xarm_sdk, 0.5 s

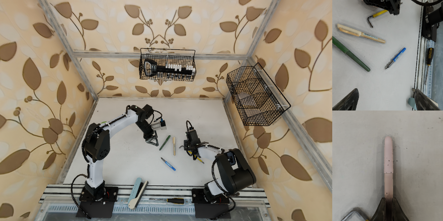R 311 -220 20, 55 2 -83, 3 -100 -1, 10. L 271 3 130, -35 -55 -76, -85 -15 50, 81. Camera -122 -59 902, 63 0 -77, 2 -100 1
right.set_servo_cartesian([310.7, -219.7, 20.4, -179.6, -33.5, 1.7])
right.set_gripper_position(95)
left.set_servo_cartesian([271.1, 2.5, 130.3, 146.8, -24.8, -64.8])
left.set_gripper_position(742)

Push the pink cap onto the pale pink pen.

right.set_servo_cartesian([317.2, -224.6, 17.3, -180.2, -34.5, 0.5])
right.set_gripper_position(0)
left.set_servo_cartesian([271.1, 2.5, 130.4, 146.7, -24.8, -64.7])
left.set_gripper_position(753)
